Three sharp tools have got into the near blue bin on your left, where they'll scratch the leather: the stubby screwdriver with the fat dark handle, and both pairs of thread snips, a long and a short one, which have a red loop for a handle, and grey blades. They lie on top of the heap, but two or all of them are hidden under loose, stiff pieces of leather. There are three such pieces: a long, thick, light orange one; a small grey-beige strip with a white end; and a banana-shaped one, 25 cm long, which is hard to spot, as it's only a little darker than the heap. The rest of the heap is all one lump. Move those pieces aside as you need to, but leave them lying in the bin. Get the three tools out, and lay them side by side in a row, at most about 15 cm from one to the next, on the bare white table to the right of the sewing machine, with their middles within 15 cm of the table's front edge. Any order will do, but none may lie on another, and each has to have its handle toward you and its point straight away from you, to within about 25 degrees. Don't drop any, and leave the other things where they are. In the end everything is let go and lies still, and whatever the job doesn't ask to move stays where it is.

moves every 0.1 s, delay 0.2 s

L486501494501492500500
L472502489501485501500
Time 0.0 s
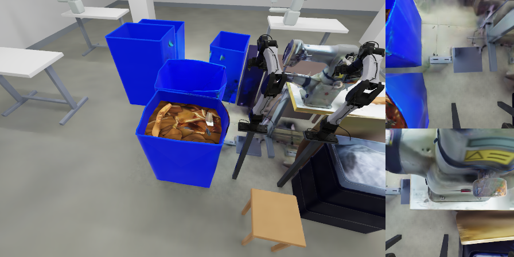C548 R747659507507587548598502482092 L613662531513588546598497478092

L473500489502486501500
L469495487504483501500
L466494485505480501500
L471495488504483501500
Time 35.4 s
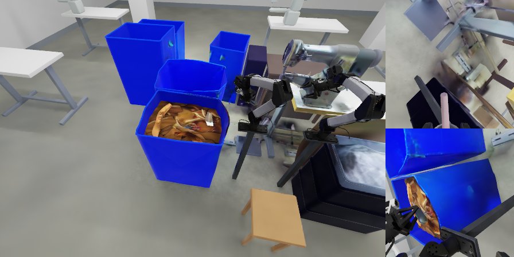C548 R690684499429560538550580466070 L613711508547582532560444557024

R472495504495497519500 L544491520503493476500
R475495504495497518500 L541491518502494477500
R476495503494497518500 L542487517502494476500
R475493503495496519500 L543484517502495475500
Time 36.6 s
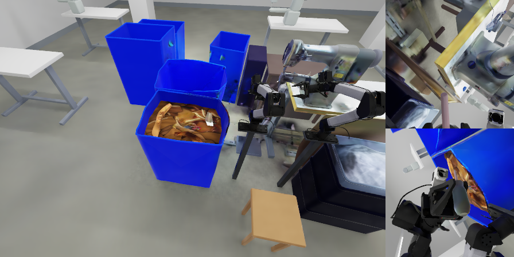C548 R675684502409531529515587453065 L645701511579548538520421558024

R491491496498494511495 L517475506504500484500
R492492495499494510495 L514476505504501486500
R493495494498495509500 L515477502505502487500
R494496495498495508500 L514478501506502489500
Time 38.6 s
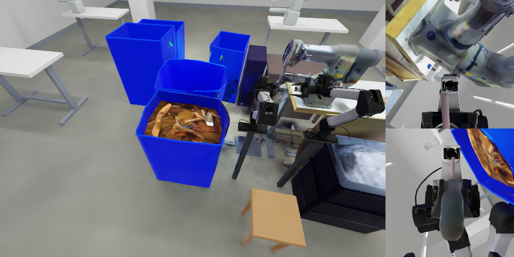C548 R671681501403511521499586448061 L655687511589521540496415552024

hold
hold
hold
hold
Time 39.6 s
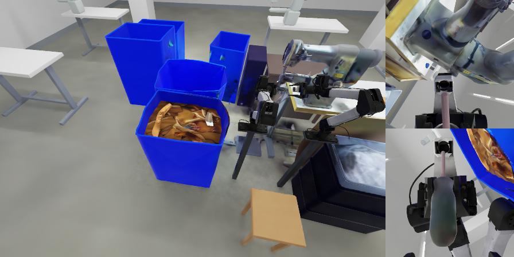C548 R665682499402511515501585447061 L656686511590519540496414551024

R489496513502506499500
R491495513502506499500
R493494513503505500500
R493492513504505500500
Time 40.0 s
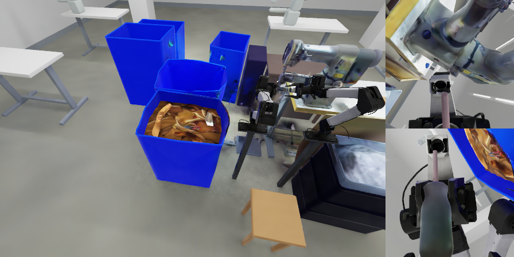C548 R661683500402513516502584445061 L656686511590519540496414551024

R492491513504505500500
R492491512504505500500
R495490512504505501495
R498489512505504501495
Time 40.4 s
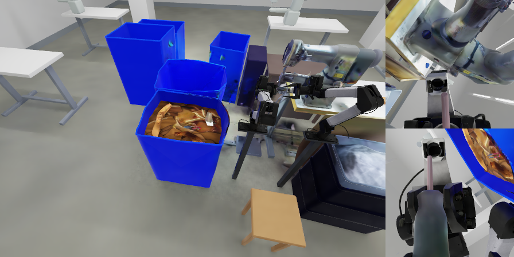C548 R659684500402513516502583445061 L656686511590519540496414551024

R499489511504504501490
R499490510504504500490
R500490509504504500490
R500491509503503500490 L499498501
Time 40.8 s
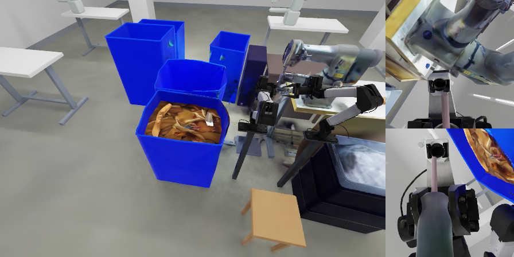C548 R658683501402513518501584446047 L656687511590520540496414552024

R500492508502503500490 L500498501
R500494506502502500490 L500498501
R500497504501502500490 L500497501
R500499502500501500490 L500497501
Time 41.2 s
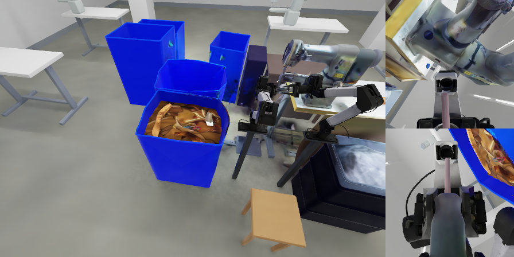C548 R658682503403512520500585448034 L656687511590520540496414552024

R500499501500500500490 L500497500
R500498501501500500490 L500497500
R500498501501500500495 L500498500
R500498501501500500495
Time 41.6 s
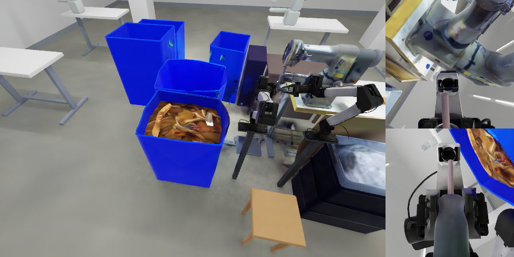C548 R658682503403512520500585447028 L655687511589520540496414552024

R500498500501500500495 L500498500
R500498500501500500505 L500498500
L500498500
L500498500
L501498499
L501498499
L501498499
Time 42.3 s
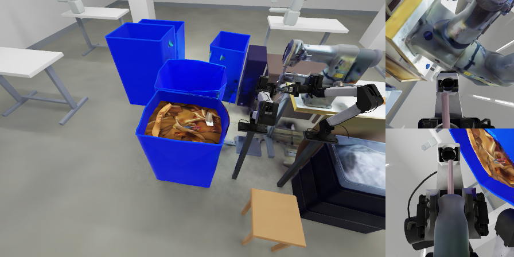C548 R658682503403513520500585447028 L655687511589520540496415552024

hold
L500498500501501500528
L500499500501501500528
L500498500501501500517
R500502498 L501498499
R500502498 L501498499
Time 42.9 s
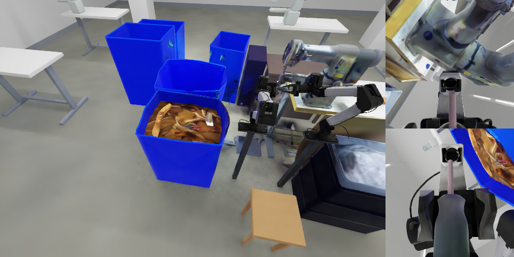C548 R658681504403512521500585448028 L656687511589520540496414551051

R500502498
R515507498500500499500 L498500499
R529511498500501497500 L496499498
R541516498499502495500 L494499497
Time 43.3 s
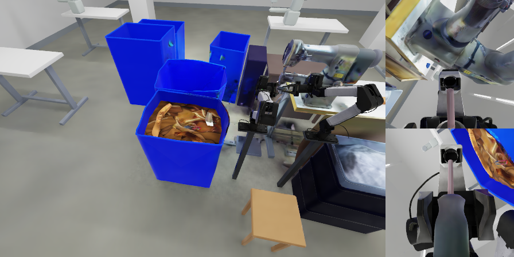C548 R659681504403513522500586449028 L656686510590519539497414550051

R533516492498500496500 L494501498
R528524484496499493500 L494503497
R528531479496501491500 L494503495
R534536477496503489500 L492502495
